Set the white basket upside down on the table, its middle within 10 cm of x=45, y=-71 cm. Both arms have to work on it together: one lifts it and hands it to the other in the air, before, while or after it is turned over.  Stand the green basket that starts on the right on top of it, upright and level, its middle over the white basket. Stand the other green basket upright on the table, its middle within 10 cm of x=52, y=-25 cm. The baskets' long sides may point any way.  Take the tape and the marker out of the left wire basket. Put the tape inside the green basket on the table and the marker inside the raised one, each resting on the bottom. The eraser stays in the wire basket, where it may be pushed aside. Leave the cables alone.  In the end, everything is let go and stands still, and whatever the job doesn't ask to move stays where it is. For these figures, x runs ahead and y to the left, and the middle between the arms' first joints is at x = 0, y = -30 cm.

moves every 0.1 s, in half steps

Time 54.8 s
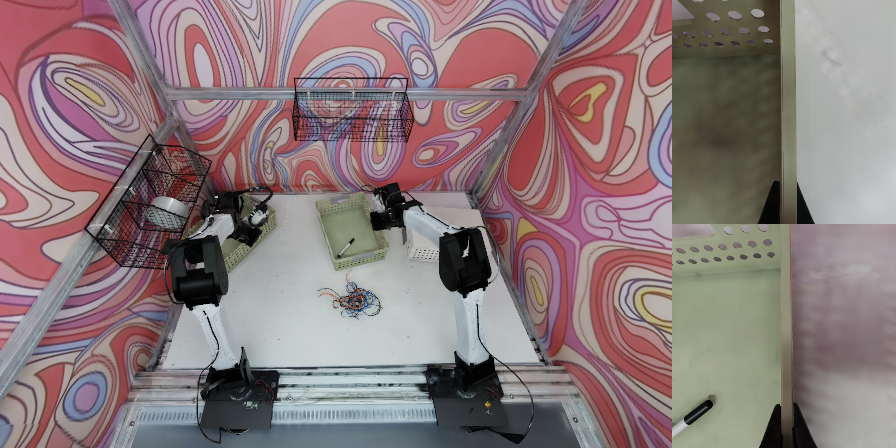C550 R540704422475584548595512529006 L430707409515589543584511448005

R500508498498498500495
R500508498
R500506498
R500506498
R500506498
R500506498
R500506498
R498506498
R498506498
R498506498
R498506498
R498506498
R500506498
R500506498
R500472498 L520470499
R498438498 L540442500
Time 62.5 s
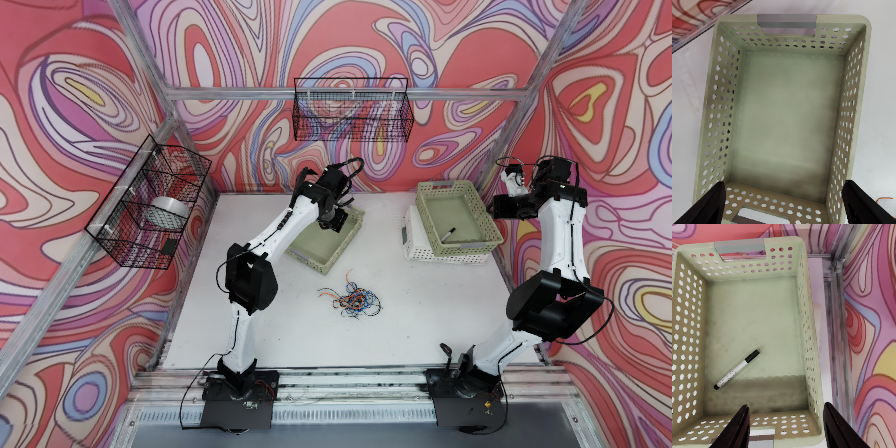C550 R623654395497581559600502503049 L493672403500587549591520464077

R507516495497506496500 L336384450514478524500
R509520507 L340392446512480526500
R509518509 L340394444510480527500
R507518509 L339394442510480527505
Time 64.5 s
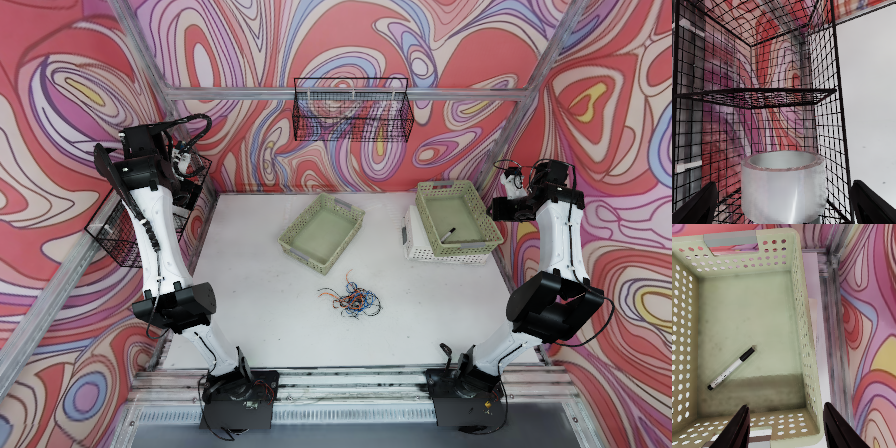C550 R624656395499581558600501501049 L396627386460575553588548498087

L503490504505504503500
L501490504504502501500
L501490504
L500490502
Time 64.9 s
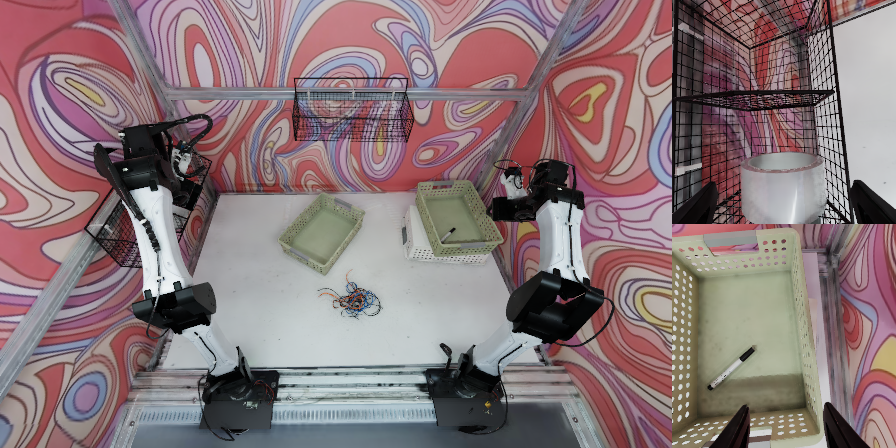C550 R624656395499581558600501501049 L396627386461574554587548497087

L500490502
L500492502
L500492500
L500494500
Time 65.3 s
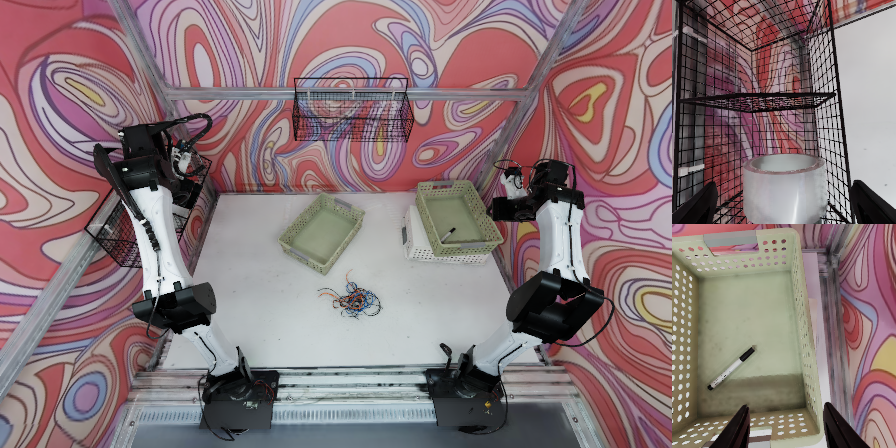C550 R624656395499581558600501501049 L396626386460574555587549498087

L500496498
hold
hold
hold
L493514497493500495500
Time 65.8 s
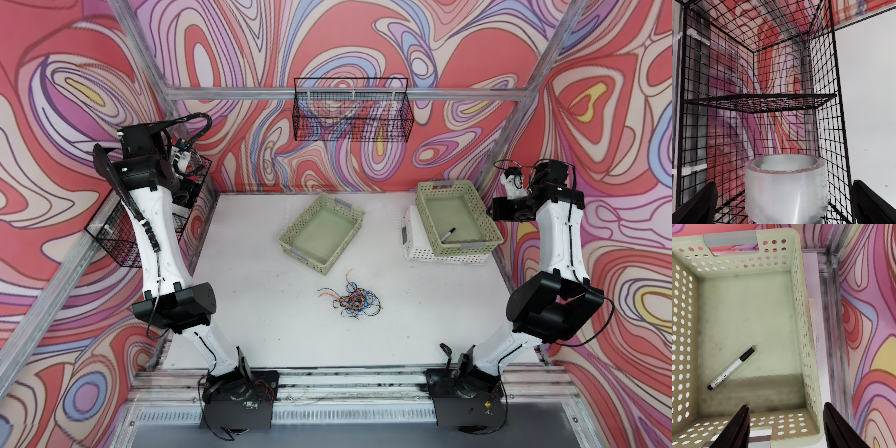C550 R624656395499581558600501501049 L396626386460573555587549498087

L487528496486500490500
L481542495480502487500
L481562493471502482500
L488572490467502485500
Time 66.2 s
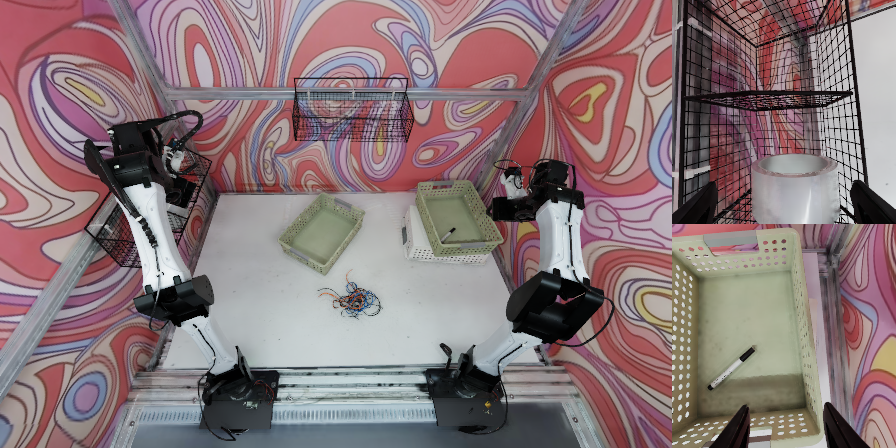C550 R624656395499581558600501501049 L392627387462576553589545498087

L494568489470500486500
L500560484472500490500
L496550486477498493500
L492548489479498495500
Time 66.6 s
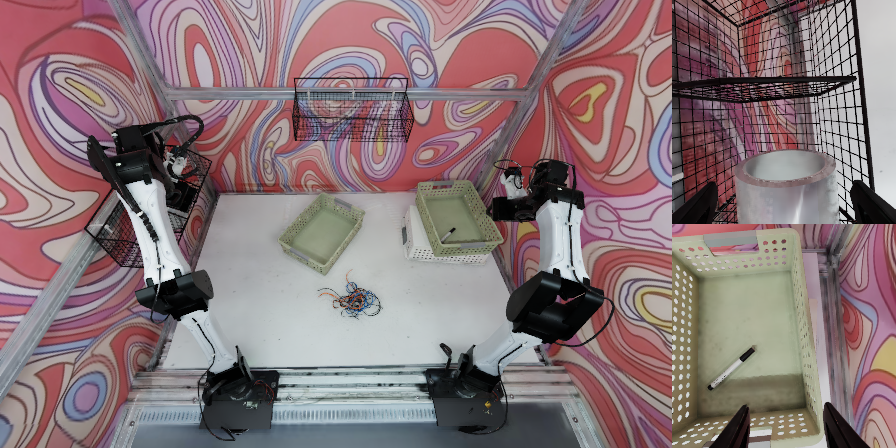C550 R624656395499581558600500501049 L391633386465581546591542494087

L490548489479496497500
L493546491479498497500
L493538493483498497500
L495530493486498498500
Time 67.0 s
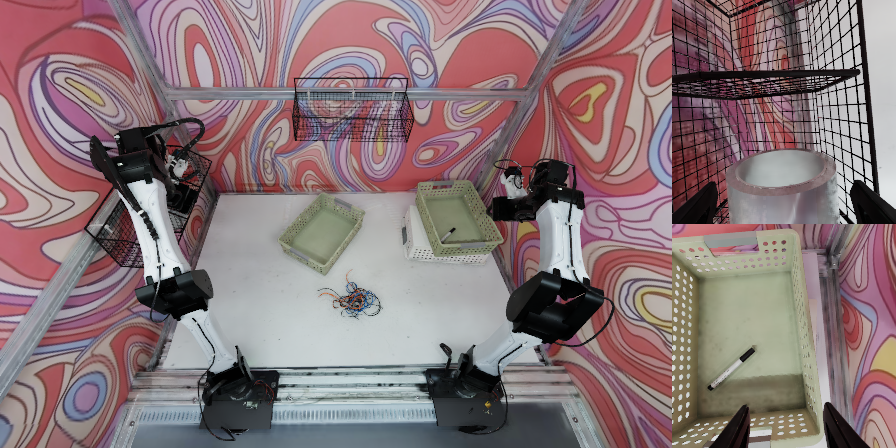C550 R624656395499581558600500501049 L391635386466583544591541493087

L495528493488498498500
L497526492488498498500
L497526492488498498500
L497524492488498498495
L497520494490500498495
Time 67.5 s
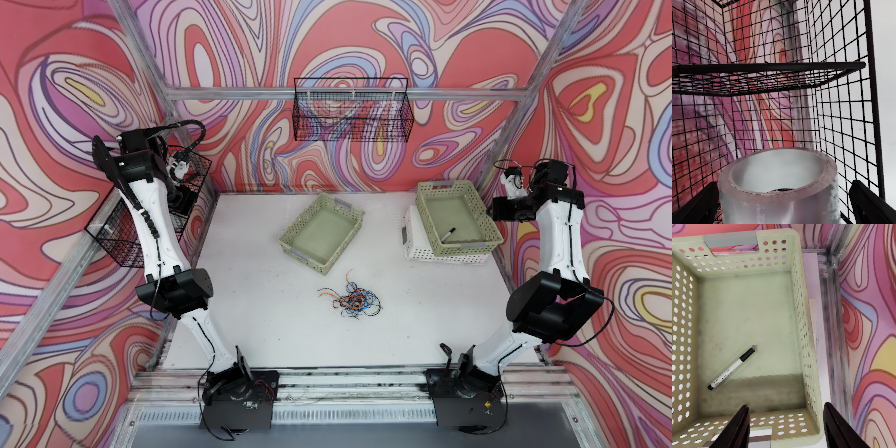C550 R624656395499581558600500501049 L390637385465585540591541493084

L499512494494500499492
L505508495495500497492
L507508495497502496492
L507508495497502496495
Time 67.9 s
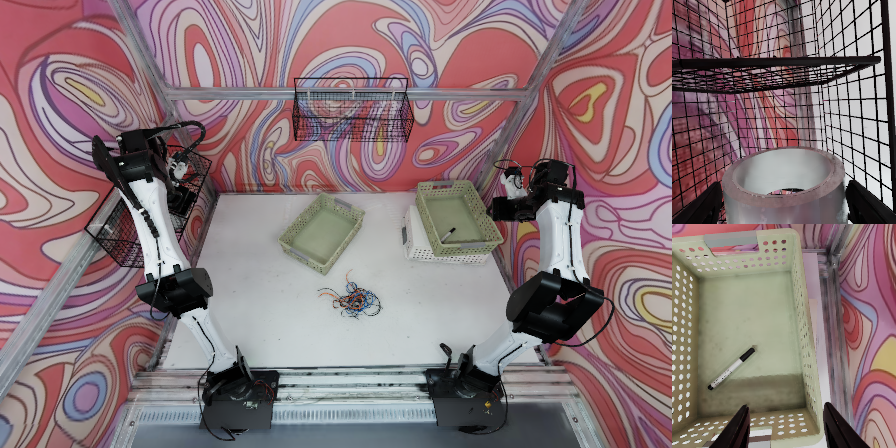C550 R624656395499581558600500501049 L389638385464584539590542493081

L507508495497502496495
L508508497495500497506
L508508497
L505506495
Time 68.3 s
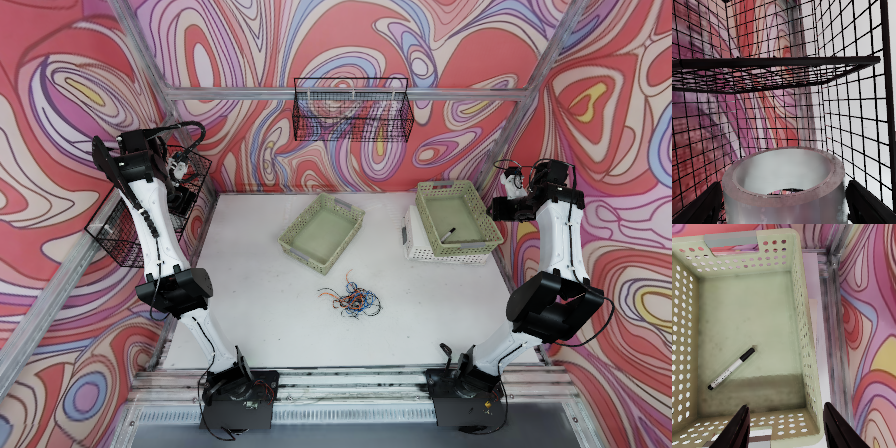C550 R624656395499581558600500501049 L389638385464584540590542493081

L503506495
L503506495
L504506497
L504504497
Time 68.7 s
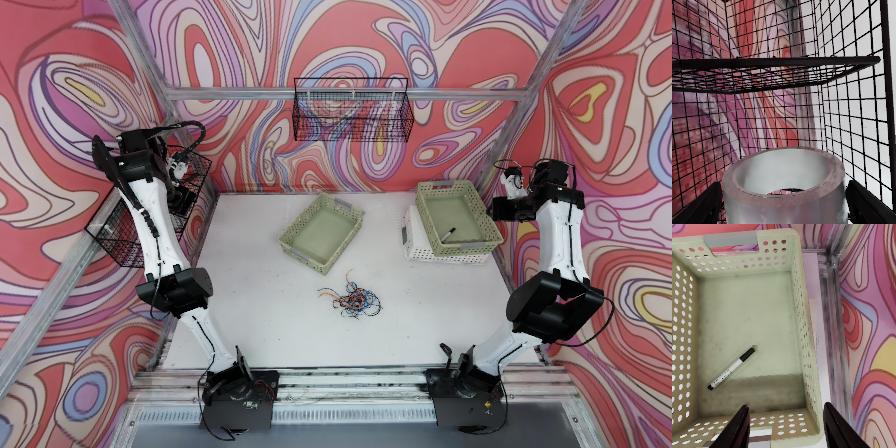C550 R624656395499581558600500501049 L389638385464585539591542493081

L504504497
L502504498
L501504496
L502504498
L502504498
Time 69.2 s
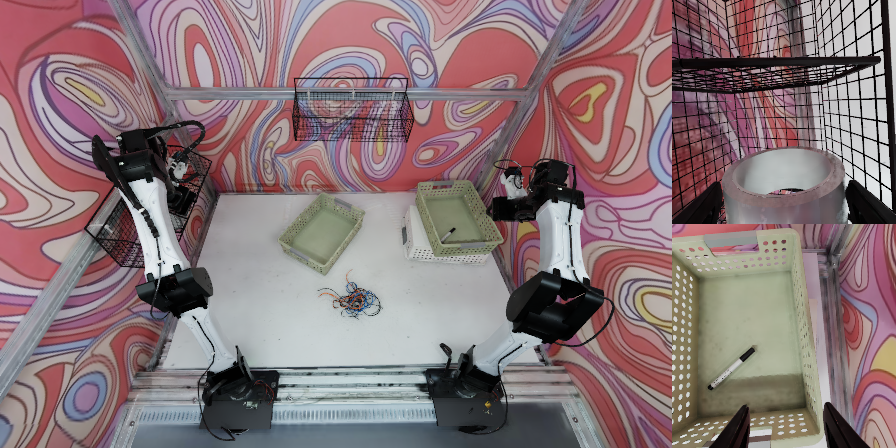C550 R624656395499581558600500501049 L389638385464585539591542493081

L502504498
L501504496
L502504498
L499498506504502499500
L498492516509504503500
L497480523515508506500
L498466529521510507500
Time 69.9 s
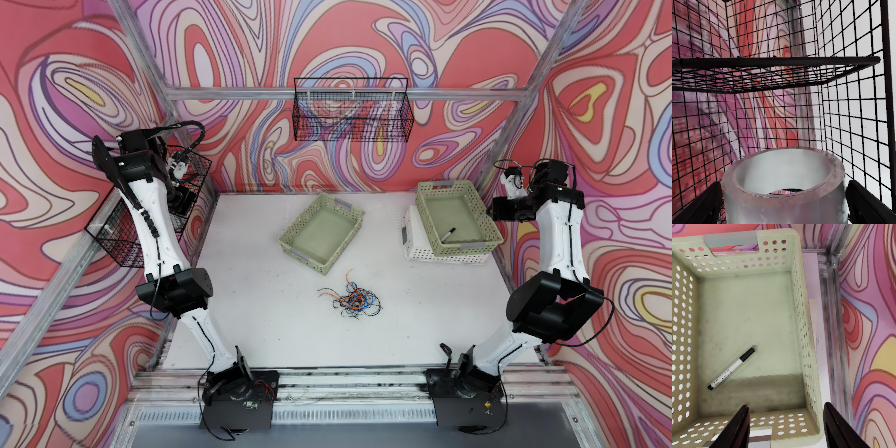C550 R624656395499581558600500501049 L389638385464584540591542493081

L498456529526512510500
L501444532530512512500
L503440530530512512500
L502436524530510512500
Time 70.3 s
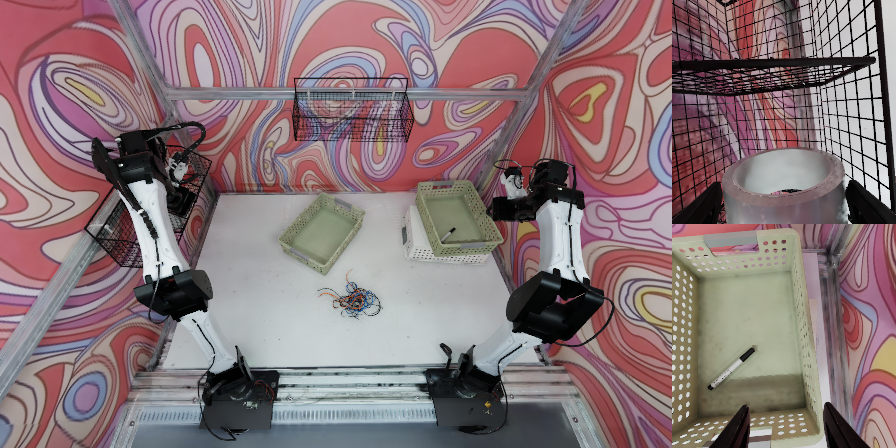C550 R624656395499581558600500501049 L389638385464584541590542492081

L499438522530510512500
L499438522530508512500
L500438524530508512500
L499438522528508512500
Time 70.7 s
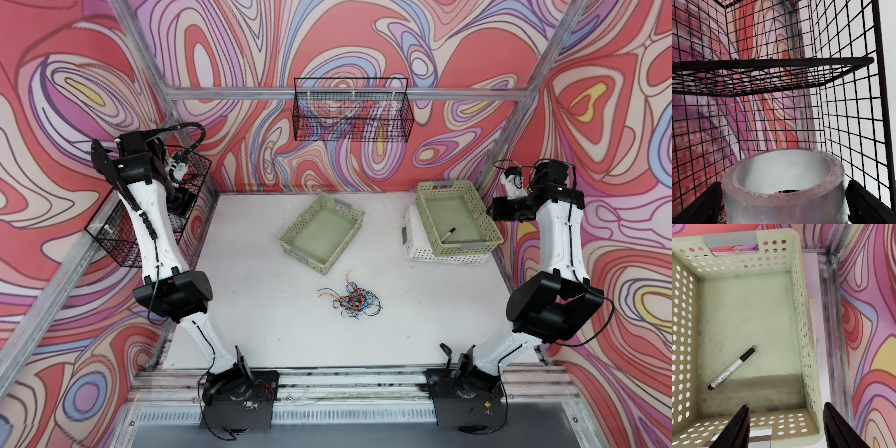C550 R624656395499581558600500501049 L389638385465584542590542492081

L499438522528508512500
L499438522528508512500
L499438522528506510500
L497444523526504510506
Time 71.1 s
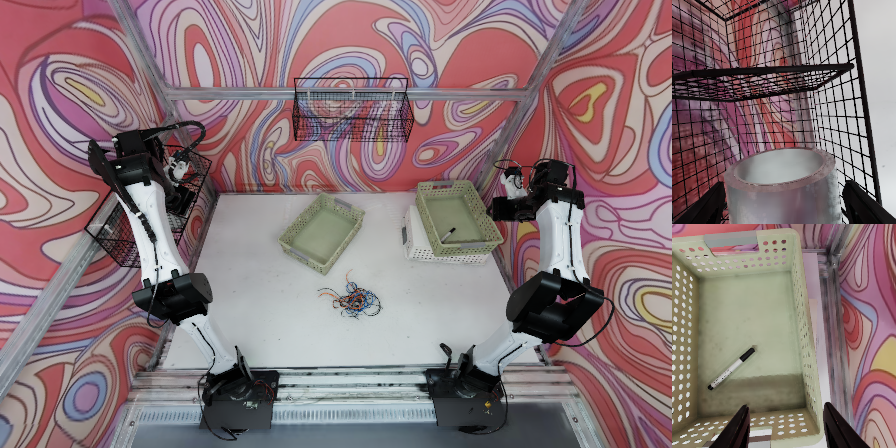C550 R624656395499581558600500501049 L391635385467582546590542490077

L488454524522500513506
L483466523518498511500
L500500500500500500506
L500500500500500500500
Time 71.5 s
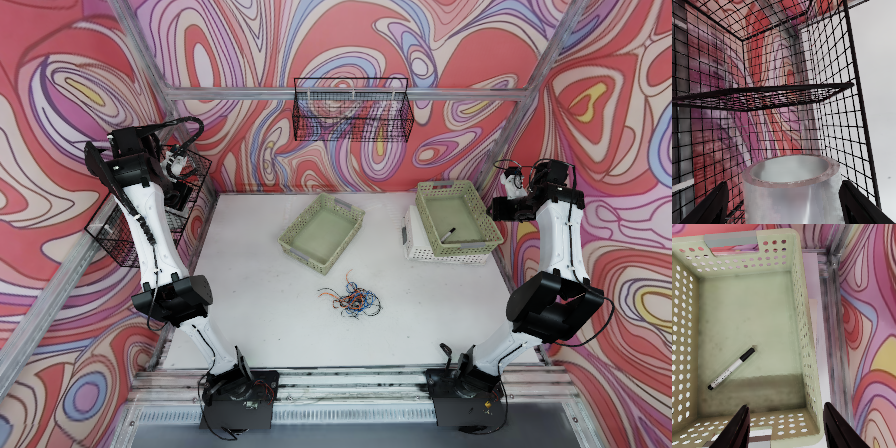C550 R624656395499581558600500501049 L391631387466578552589545492071

L502504498498500498506
L500504498
L499502496498500500506
L499504496
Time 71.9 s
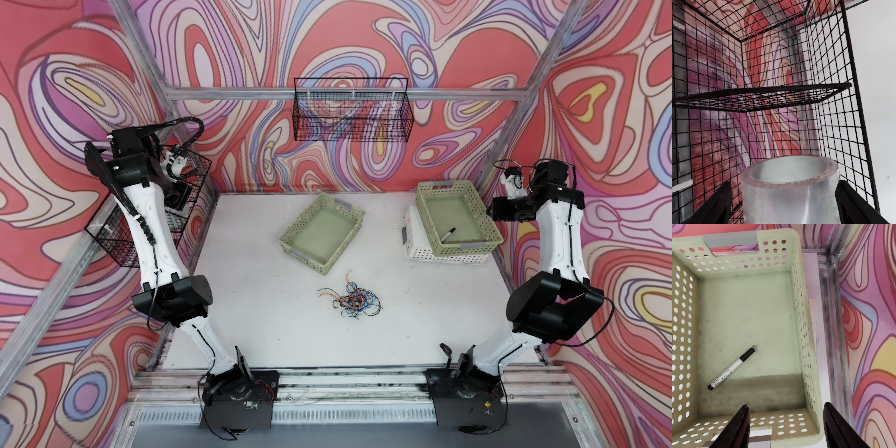C550 R624656395499581558600500501049 L391631387466579552589544491067

L499504496
L499504496
L498504498
L498504498
L499508494494490503524
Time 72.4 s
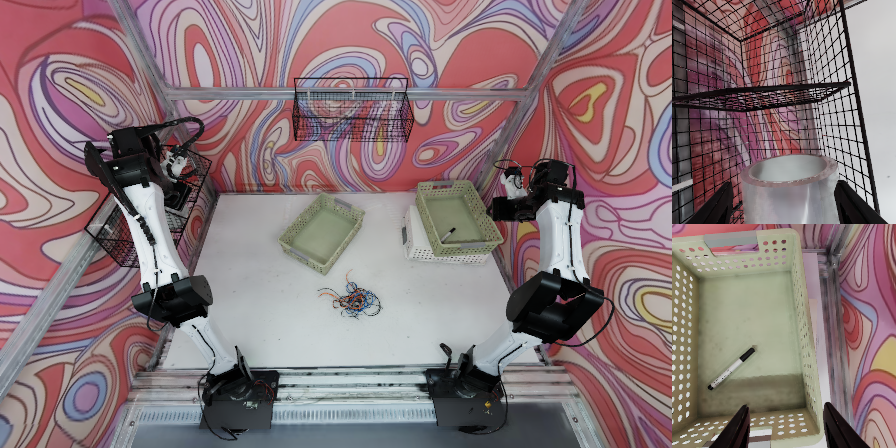C550 R624656395499581558600500501049 L391631387466579552589544491072

L498510490491484505524
L500514486487476506513
L495516483483472509500
L483522482483472507500
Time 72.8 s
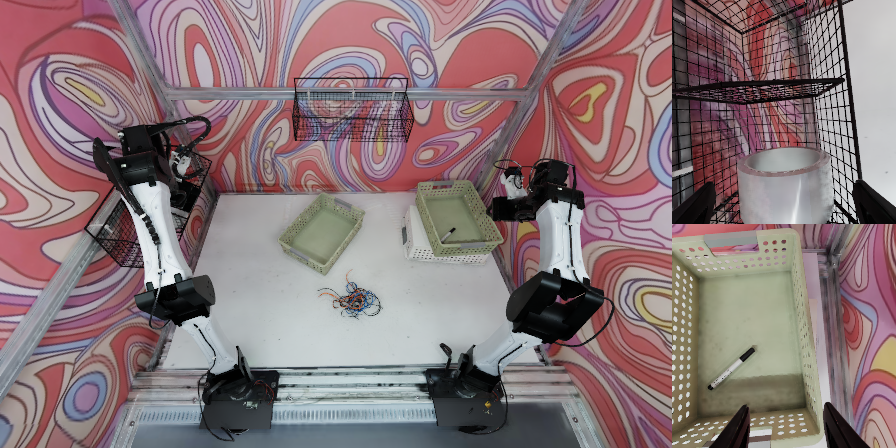C550 R624656395499581558600500501049 L393630385460579547588548495090

L474536488479472505500
L467550493476476504500
L465550497478480503500
L467548497480484501500
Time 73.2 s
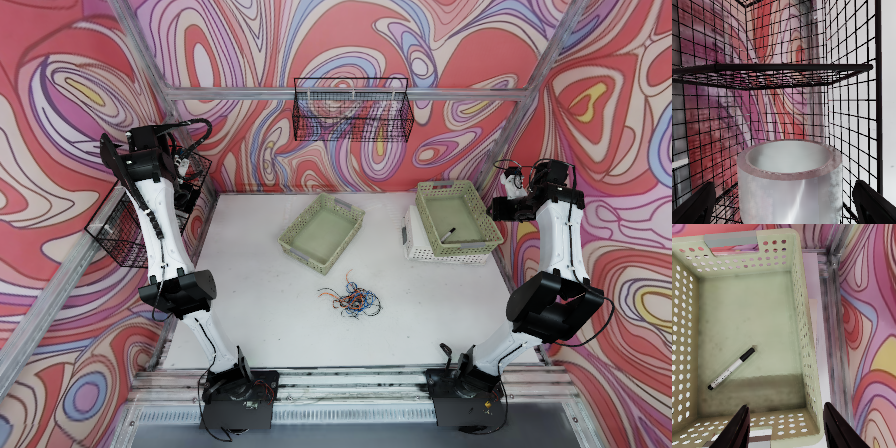C550 R624656395499581558600500501049 L391634385455581538587549498090

L469542497482486501500
L471542498484488500500
L469540497486488500500
L467540495486488500500
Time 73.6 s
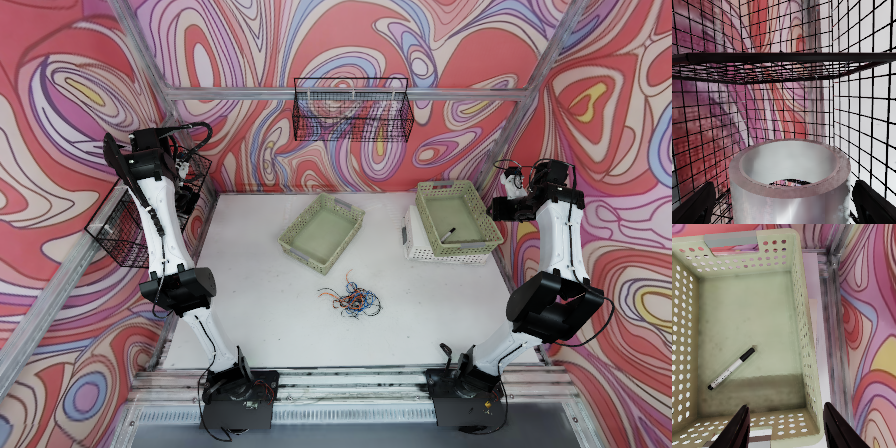C550 R624656395499581558600500501049 L389637384454582533587549498090

L467538499488488500500
L472532502490490502500
L476532504490492502500
L478530503490492502500
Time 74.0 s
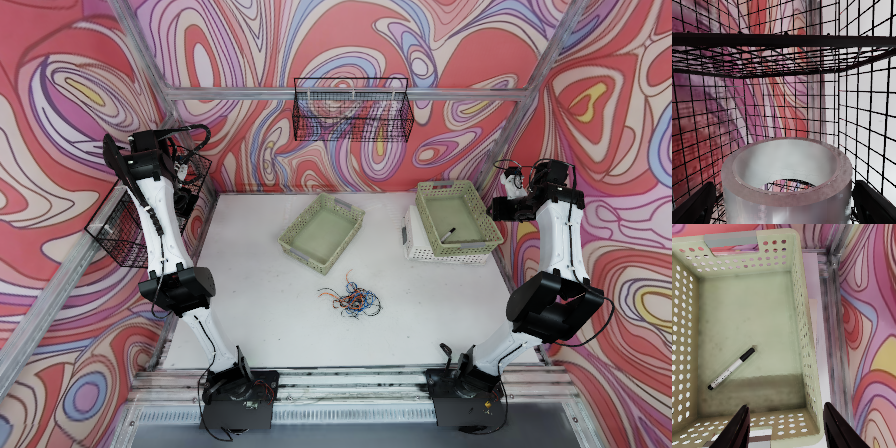C550 R624656395499581558600500501049 L387639384454583531587549498090

L479524505492492501500
L479522505494492501495
L479520505494492501495
L484518500494494501492
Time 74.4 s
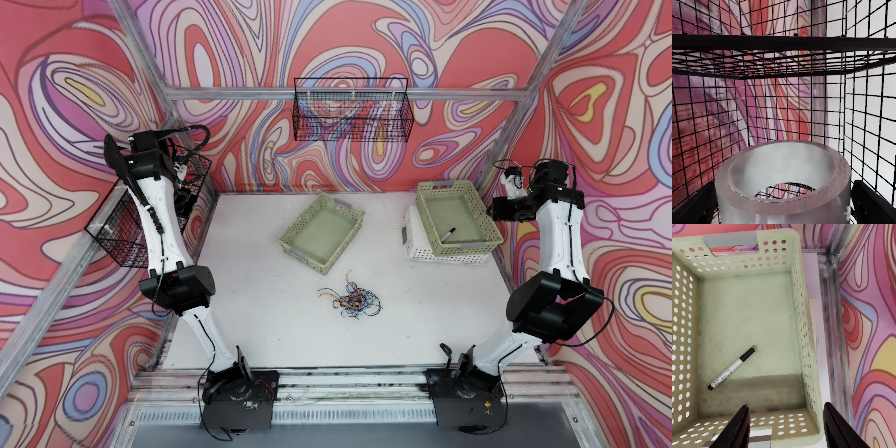C550 R624656395499581558600500501049 L386639384453583530587550499088

L488518500494494501495
L494518499494496499495
L496518499494498499506
L500516498493500497500
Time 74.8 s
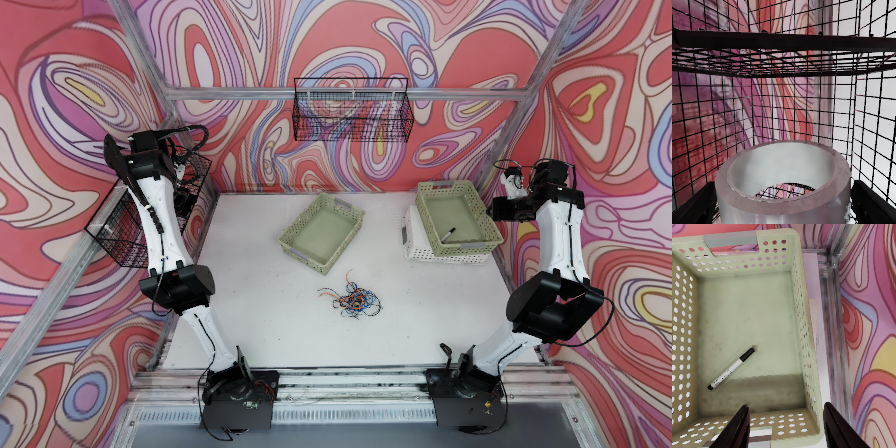C550 R624656395499581558600500501049 L385639384451582529586551501087

L500516498493500497500
L502516498493500497500
L502516498493500497500
L502516498493500497500
L502516498493500497500
L502516498493500497500
L502516498493500497500
L502516498493500497500
L502516498493500497500
L502516498493500497500
L502516498493500497500
L504502501498504498500
L507490503502508500500
L506470511511510504500
L505448519520512509500
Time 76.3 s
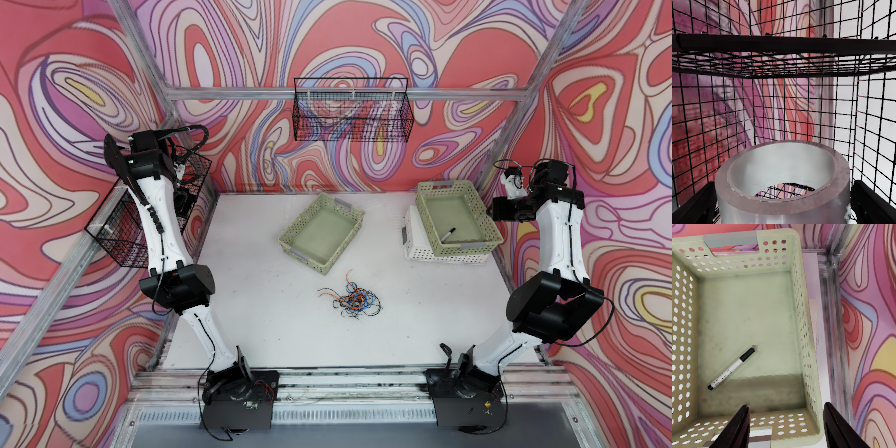C550 R624656395499581558600500501049 L384639385451582529586551500087

L512428524526516514500
L516408528534518521500
L526388524541520530500
L533370515544522536500
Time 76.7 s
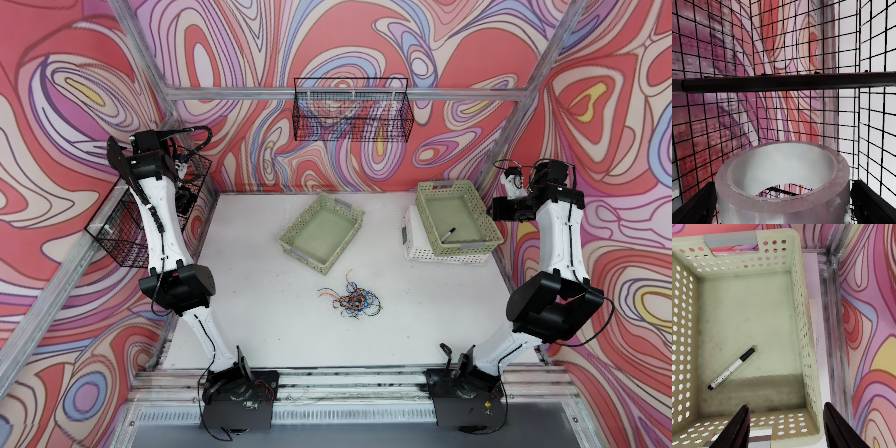C550 R624656395499581558600500501049 L385639387449579534583555496087

L555360500546524535500
L563356490546524535500
L577362486545522531500
L584368491545520529500
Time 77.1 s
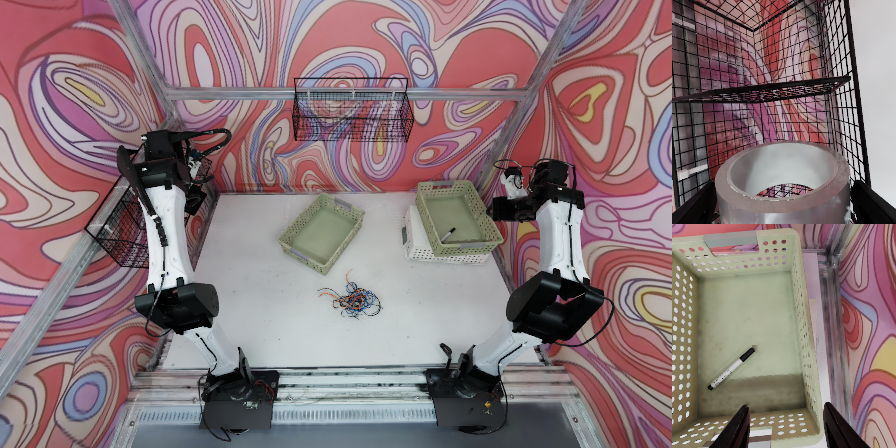C550 R624656395499581558600500501049 L395630387446570546576564492087

L599382497543514516500
L611400497537510502500
L650438501532516469506
L670472498524518444500
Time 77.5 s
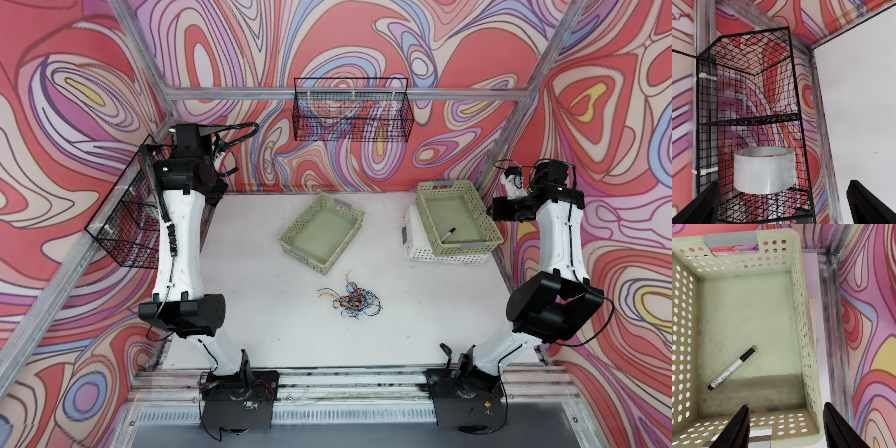C550 R624656395499581558600500501049 L414622389451565559577564493082

L677508509516520431506
L500500500500500500500
L500500500500500500506
L481480493505496505500
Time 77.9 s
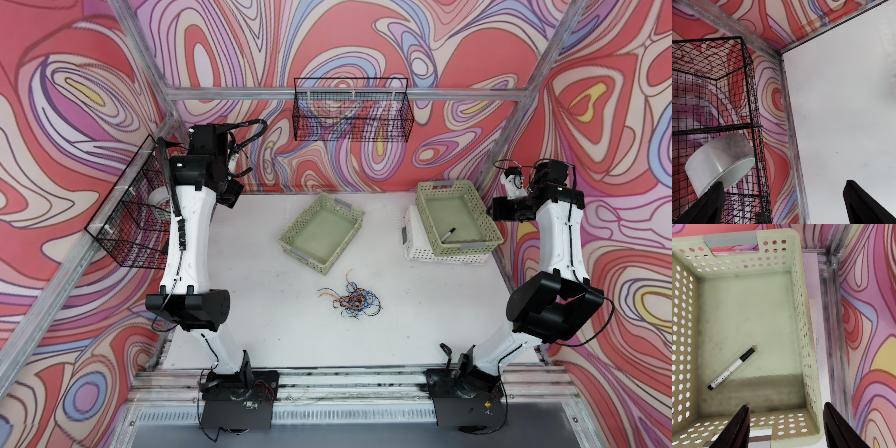C550 R624656395499581558600500501049 L421628391459573555583554490077

L516466498512504500506
L523458494516506500500
L515452492518504499506
L513452492518504499500
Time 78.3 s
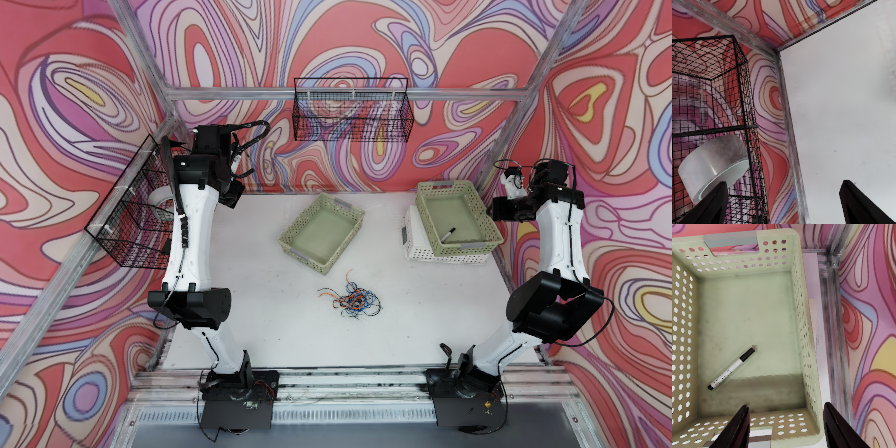C550 R624656395499581558600500501049 L422630391460573555583554488072

L513452492518504499506
L511454492518504499500
L507456491516502500506
L503464493514502500500
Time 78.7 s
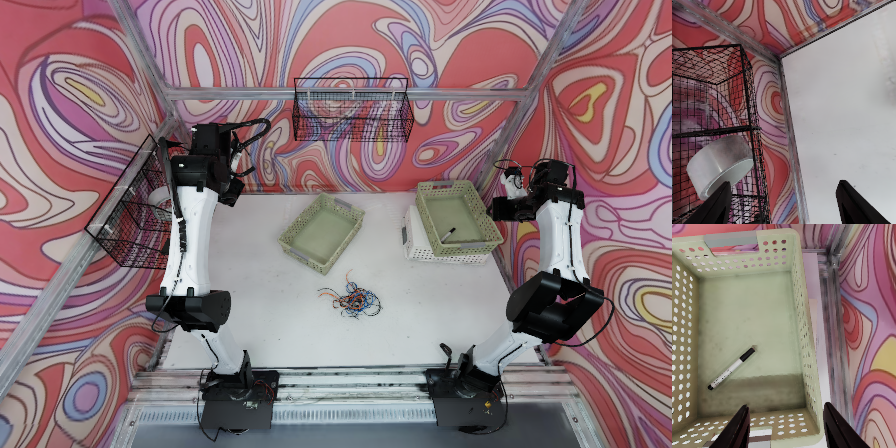C550 R624656395499581558600500501049 L424625390461571559583555490068

L502478500508502499507
L501496504
L501506506
L501512506
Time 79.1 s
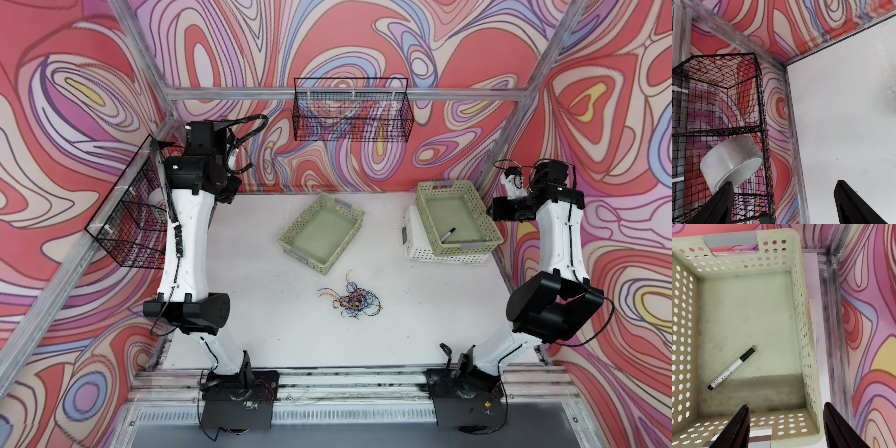C550 R624656395499581558600500501049 L424622389461568562583555492066

L501514506
L501514506
L495512507513482492514
L487512506528462484509
L474502502554432471500
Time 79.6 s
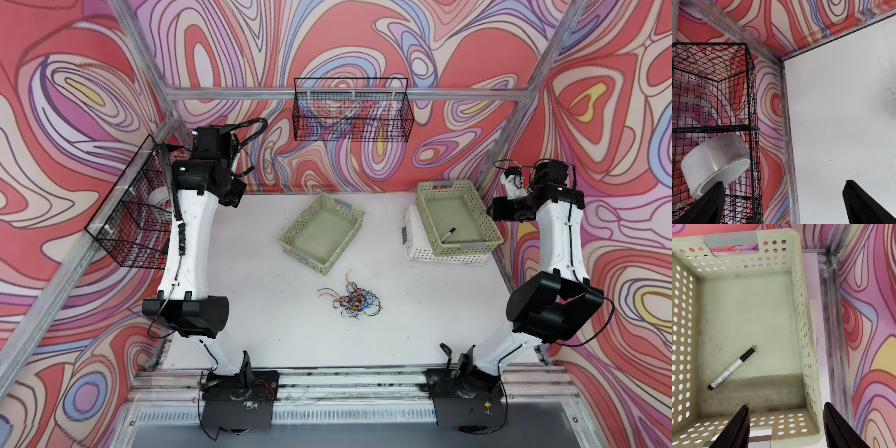C550 R624656395499581558600500501049 L423628391459569559586551500076

L464472500584410465494
L455452495603392460493
L449446496611384457495
L445450496612380454495
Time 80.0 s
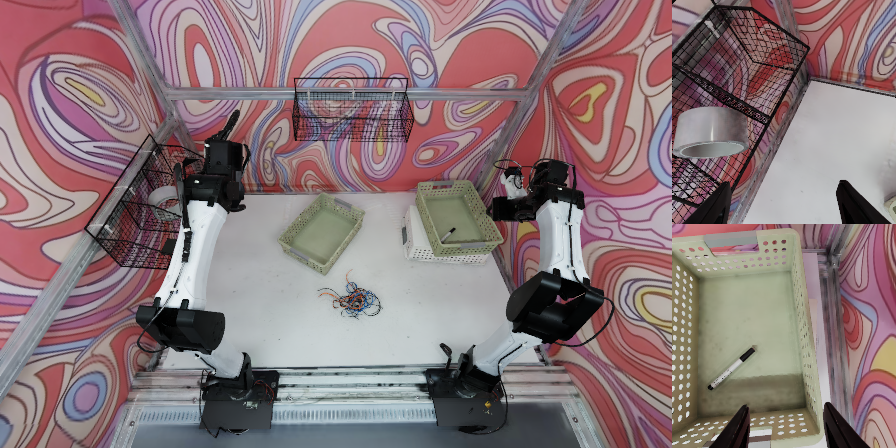C550 R624656395499581558600500501049 L419626391441554560579524556068

L444462492608378455500
L434482490597386461500
L425498487584392469500
L415508475560412481500
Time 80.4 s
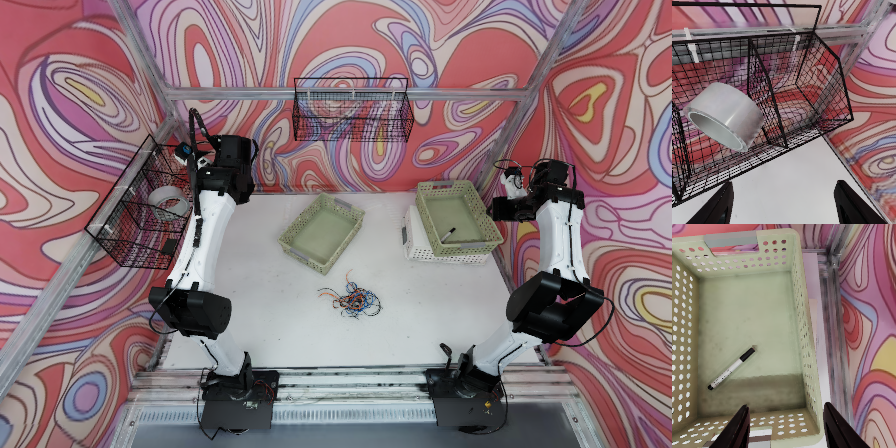C550 R624656395499581558600500501049 L411624393423543547540476589066

L408508468543426489500
L407510464528440498500
L414512469518450501500
L427514475510458502500
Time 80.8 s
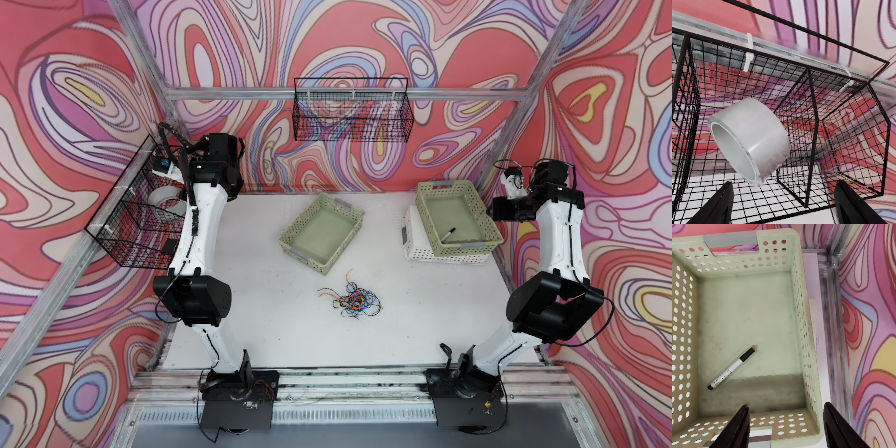C550 R624656395499581558600500501049 L398626391414541530511457590066

L434514478507464503500
L456510478501474504500
L474504476495482505500
L488500478493490505500
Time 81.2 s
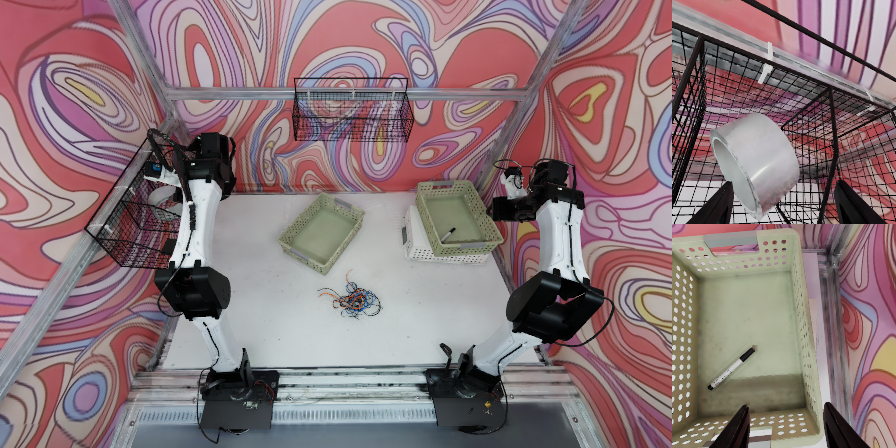C550 R624656395499581558600500501049 L392628391412541524502452588066

L493498479491492507500
L493502479489492508500
L493502479489492508500
L493502481489494506500
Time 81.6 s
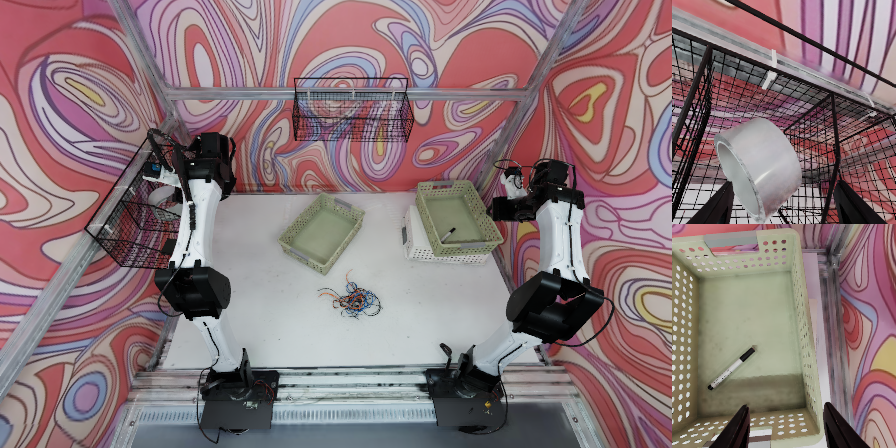C550 R624656395499581558600500501050 L391627389411539521501453588066

L496504486490496504500
L497504492494498501500
L498504498
hold
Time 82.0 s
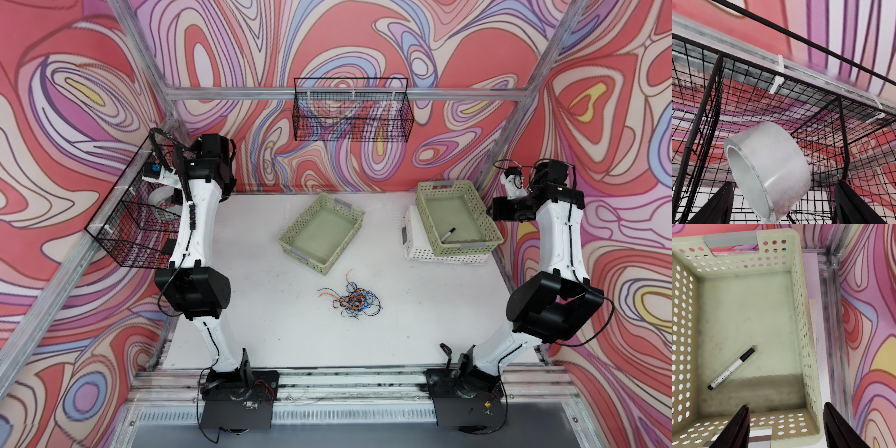C550 R624656395499581558600500501050 L391627388410539519500456590066

hold
hold
hold
hold
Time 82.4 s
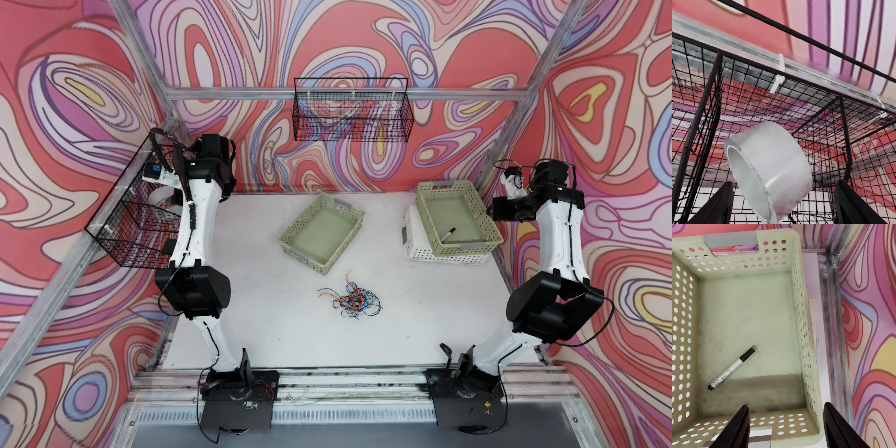C550 R624656395499581558600500501050 L391628388410539518500457590066

hold
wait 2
L488502504502506498500
L479508505501510496500
L475512508499514492500
